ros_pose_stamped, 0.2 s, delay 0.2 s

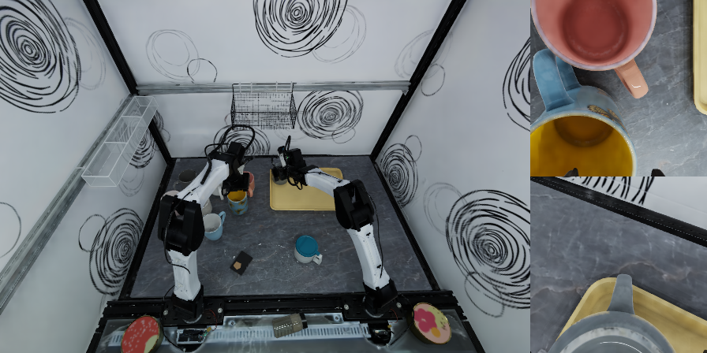R 591 -32 78, 70 33 -64, 43 -90 0, 95. L 418 152 151, 27 -16 -95, -12 -98 14, 40. Camera -131 69 875, 65 -2 -76, -3 -100 0
right_pose: {position: {x: 0.5906, y: -0.0320, z: 0.0779}, orientation: {x: -0.883, y: -0.198, z: -0.416, w: 0.092}}
right_gripper: {position: 0.0946}
left_pose: {position: {x: 0.4184, y: 0.1518, z: 0.1506}, orientation: {x: 0.986, y: -0.049, z: 0.140, w: 0.076}}
left_gripper: {position: 0.0396}

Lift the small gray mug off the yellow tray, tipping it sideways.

right_pose: {position: {x: 0.5948, y: -0.0279, z: 0.0640}, orientation: {x: -0.885, y: -0.204, z: -0.409, w: 0.094}}
left_pose: {position: {x: 0.4313, y: 0.1422, z: 0.1714}, orientation: {x: 0.980, y: -0.054, z: 0.171, w: 0.087}}
left_gripper: {position: 0.0395}
